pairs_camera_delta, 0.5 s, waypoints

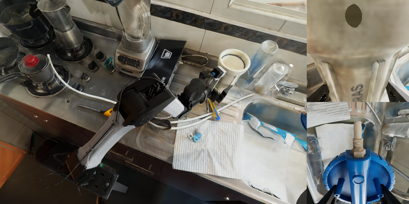R 462 42 468, 8 21 97, 33 -93 18, 65. L 286 -92 762, 81 -49 32, 58 71 -39, 90. Camera 706, 0 -48 -88

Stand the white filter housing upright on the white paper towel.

R: position x=+0 y=+0 z=+0 rotation rx=-0.1 ry=-0.1 rz=+0.0 grip=-41 | L: position x=-1 y=+0 z=+5 rotation rx=-0.5 ry=-0.5 rz=+0.0 grip=-14
